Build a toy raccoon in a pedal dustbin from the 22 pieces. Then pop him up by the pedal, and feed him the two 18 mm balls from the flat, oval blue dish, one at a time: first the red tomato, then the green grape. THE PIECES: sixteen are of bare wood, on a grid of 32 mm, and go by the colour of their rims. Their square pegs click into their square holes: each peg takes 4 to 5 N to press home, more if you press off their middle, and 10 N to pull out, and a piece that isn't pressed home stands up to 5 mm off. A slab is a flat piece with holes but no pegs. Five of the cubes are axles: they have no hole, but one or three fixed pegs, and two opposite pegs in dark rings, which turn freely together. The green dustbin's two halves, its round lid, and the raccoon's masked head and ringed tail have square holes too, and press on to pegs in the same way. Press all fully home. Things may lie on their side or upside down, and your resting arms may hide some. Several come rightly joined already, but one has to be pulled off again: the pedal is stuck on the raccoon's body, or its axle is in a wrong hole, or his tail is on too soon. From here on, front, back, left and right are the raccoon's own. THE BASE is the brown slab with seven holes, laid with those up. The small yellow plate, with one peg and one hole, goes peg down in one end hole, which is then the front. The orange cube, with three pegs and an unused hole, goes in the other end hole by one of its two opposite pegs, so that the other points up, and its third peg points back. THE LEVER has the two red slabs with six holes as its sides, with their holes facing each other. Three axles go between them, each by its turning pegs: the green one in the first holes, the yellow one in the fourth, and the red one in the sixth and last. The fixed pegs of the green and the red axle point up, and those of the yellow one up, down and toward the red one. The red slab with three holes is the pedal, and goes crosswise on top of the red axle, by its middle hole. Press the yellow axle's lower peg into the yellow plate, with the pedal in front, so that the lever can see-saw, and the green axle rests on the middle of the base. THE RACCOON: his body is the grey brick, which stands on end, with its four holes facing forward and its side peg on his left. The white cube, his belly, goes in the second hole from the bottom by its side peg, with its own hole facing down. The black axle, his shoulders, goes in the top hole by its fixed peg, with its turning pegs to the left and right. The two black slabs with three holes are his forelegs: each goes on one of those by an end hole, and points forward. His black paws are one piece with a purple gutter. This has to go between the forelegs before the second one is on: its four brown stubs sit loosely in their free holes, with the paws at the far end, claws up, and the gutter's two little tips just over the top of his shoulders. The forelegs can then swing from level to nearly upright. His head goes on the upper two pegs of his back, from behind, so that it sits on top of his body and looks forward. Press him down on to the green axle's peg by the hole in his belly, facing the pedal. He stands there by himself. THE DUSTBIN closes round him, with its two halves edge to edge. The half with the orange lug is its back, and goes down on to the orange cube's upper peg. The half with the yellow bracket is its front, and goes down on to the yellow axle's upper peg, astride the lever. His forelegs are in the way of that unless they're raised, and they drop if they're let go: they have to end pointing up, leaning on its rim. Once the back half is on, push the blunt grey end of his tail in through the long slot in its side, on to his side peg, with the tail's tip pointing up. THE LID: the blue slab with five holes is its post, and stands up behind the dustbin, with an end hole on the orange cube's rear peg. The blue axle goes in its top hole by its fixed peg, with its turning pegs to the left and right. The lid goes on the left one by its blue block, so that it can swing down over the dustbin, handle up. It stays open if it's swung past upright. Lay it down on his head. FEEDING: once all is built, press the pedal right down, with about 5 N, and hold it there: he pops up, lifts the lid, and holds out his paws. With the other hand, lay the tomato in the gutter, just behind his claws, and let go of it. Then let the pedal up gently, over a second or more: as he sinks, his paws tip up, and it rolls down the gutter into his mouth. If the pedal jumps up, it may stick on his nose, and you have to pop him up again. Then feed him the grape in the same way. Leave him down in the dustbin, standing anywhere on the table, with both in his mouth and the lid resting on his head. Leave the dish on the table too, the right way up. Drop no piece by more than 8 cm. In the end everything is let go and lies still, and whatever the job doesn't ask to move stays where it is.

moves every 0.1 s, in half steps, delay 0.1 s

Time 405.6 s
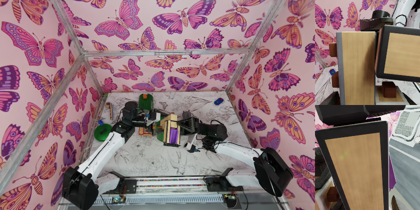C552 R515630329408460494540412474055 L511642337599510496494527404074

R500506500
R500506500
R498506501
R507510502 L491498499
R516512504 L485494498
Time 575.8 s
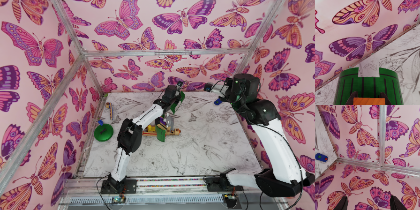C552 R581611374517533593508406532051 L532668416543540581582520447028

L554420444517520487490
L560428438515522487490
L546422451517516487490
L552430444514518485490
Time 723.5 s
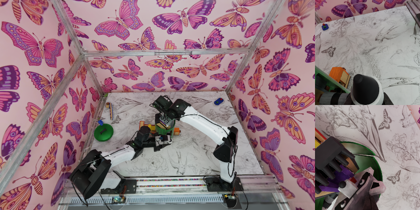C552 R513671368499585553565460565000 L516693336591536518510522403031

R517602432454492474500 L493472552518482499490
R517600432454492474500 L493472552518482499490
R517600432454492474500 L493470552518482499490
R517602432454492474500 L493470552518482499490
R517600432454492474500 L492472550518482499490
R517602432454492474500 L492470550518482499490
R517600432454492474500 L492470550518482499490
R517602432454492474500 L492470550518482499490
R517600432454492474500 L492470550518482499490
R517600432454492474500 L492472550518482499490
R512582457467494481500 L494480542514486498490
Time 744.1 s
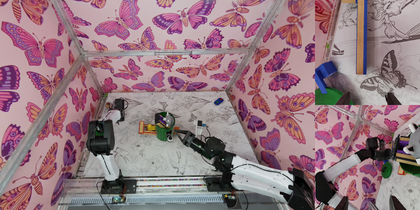C552 R519656334422501562526592531050 L414713392452580535587541526046

L488498502
L487498500
L487498500
L487500500
L487500500
L487500500
L487500500
L487500500
L489500497
L492502494
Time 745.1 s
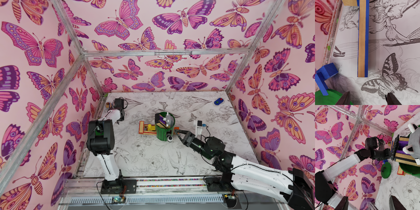C552 R519656335422501562526592531050 L413712393452580536587541527046

L496502493
L498502492
L498502494
L498502494
L498502494
L498504492
L498504492
L498504494
L498504494
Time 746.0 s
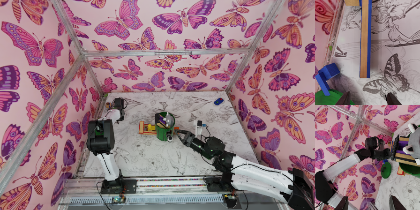C552 R519656335422501562526592531050 L413712392451580535587541527046

L498504494
L498502494
L498502494
L499502496
L499502496
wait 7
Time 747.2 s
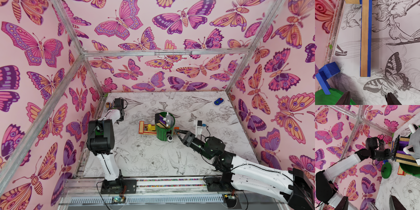C552 R519656335422501562526592531050 L413712392451580534587542527046

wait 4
L504490505499506504500
L505482511497510509500
L505482511499508509500
L505486511500506506500
L507494504
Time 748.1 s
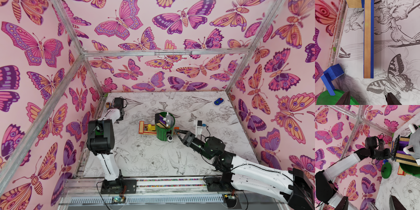C552 R519656335422501562526592531050 L412711393449579534586545525046

L509498503
L509498503
L509498503
L509498503
L509498503
L509498503
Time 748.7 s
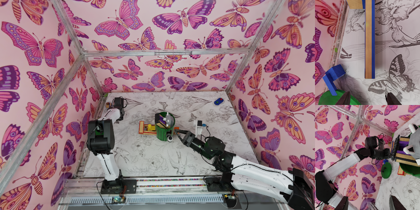C552 R519656335422501562526592531050 L412710393448578534585546524046

L507498502
hold
hold
hold
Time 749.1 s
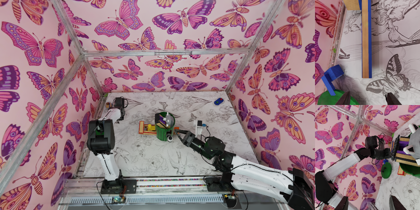C552 R519656335422501562526592531050 L413710393449578535586546523046

hold
L487510506502500499492
L476520511502498501492
L478520511502498501495
L475524514
L473520514506498500500
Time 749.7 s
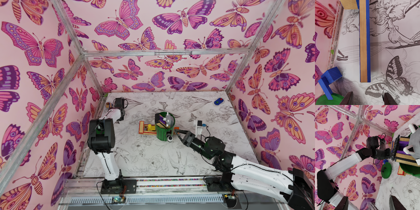C552 R519656335422501562526592531050 L412713394448578534586547522039

L474518516508498500500
L476518516506498500500
L481520512
L483522512
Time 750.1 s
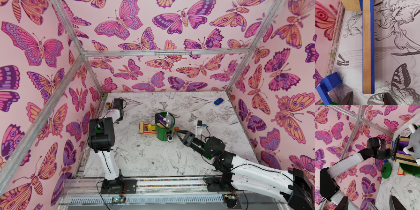C552 R519656335422501562526592531050 L409715395447577535585547524039

L485516511
L485514511
L485512511505500496500
L485510511505500496500
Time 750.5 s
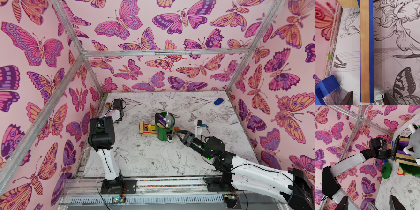C552 R519656335422501562526592531050 L407718396447577534585548523039

L488508510505500496500
L492506509505500496500
L497504509505500496500
L498504507505500496500
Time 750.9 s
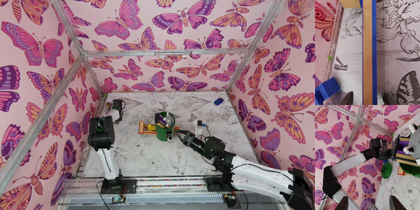C552 R519656335422501562526592531050 L406719396446577534584548524039

L498504507505500496500
L498504507505500496500
L497504505
L497506505
L497506505
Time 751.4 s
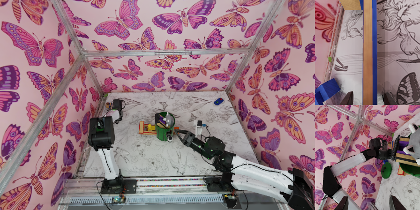C552 R519656335422501562526592531050 L406718397446577535584548524039

L497506505
L497506503
L497506503
L497506503
L497506503
L497506503
L499506502
L498508501
L499508498
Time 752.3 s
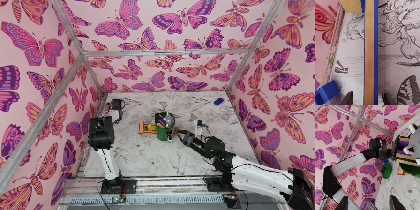C552 R519656335422501562526592531050 L406718398447577537585547525039

L501508498
L501506496
L501506496
L501506496
L501506496
L501506496
L501506496
L501506496
L499506496
L499506496
L499504498
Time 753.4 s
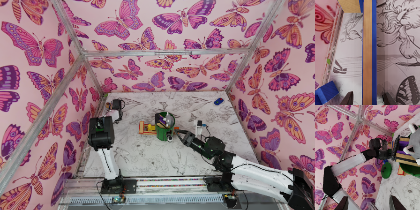C552 R519656335422501562526592531050 L406719398448577537585546525039

hold
hold
L499502498498500499462
L499502498498500499462
L499502498498500501484
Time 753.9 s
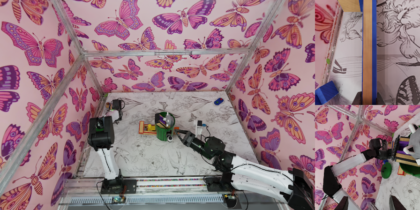C552 R519656335422501562526592531050 L406719398448577537585546525016

L499502498498500501486
L499502498498500501486
L499500498498500501486
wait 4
R487500512 L511478501499504498490
R477498526 L523454506499506498490
R471496530 L538430507501512496490
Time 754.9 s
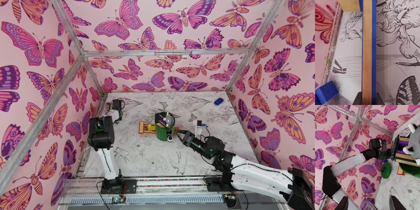C552 R518657335422502562527591530050 L406719398448577536585546525015

R477488526 L550410508505514494490
R484478515505500509500 L557400510508516493490
R487476512505500509500 L567390515515520493490
R488478510504500507500 L574390517517522493490
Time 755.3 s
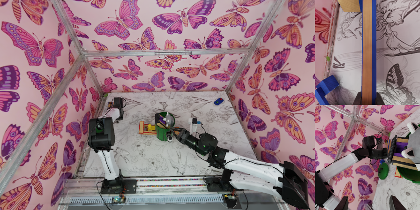C552 R515659339422505563529591528050 L411715397451580536587545519015

R489482512504500507500 L580392515519522492490
R494484508504500507500 L561412515515518493490
R497486505504500505500 L562414510517518493490
R501486502504500505500 L567414507517520493490
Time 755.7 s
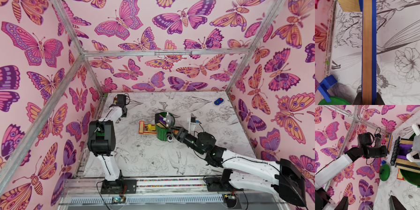C552 R513658341422504563528591529050 L422704398459580543591541511015

R501484502504500505500 L580406503518522490490
R501486502504500505500 L568416504519518492490
R501486502504500505500 L567418500518520490490
R501486502 L568418496516520491490
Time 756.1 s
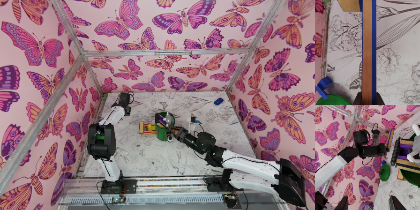C552 R513658341422504563528592529050 L432698398466580549593537503015

R501486502 L579414491515524489490
R501488502 L567422494516520491490
R501490502 L569420492518522490490
R501490502 L569418487517522488490
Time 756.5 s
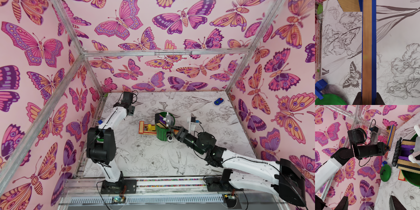C552 R513657341422503563527592529050 L441692396474580554594533495015

R501492502 L580414480517524488490
R501494502 L566426484515520489490
R501492502 L566428478515522489490
R501492502 L565430474513522488490
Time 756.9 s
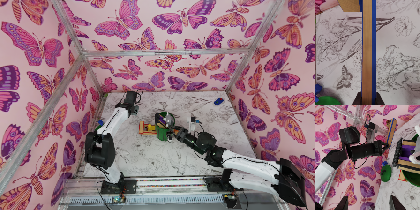C552 R513657341422503563527592530050 L450686394483579559594530487015

R501494502 L575424465515526487490
R501494502 L564434470514522490490
R501494502 L565436466513524488490
R501494502 L563442460513524488490
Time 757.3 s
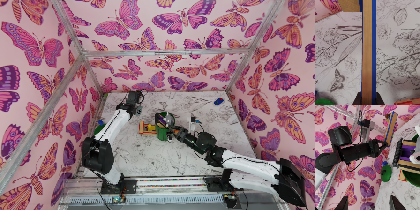C552 R513657341422503563527592530050 L460679390494578563594526477015

R501494502 L573440451512528486490
R501494502 L561446460511524488490
L561444459513524488490
L561446452512526486490
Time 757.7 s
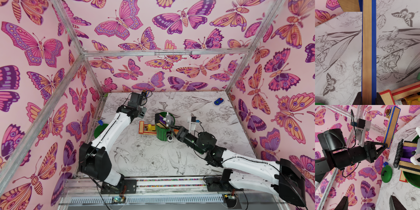C552 R513657341422502563526592530050 L468675384503577564592523468015

L572444440512530486490
L559448453513524488490
L556448451512526486490
L555452446512526486490
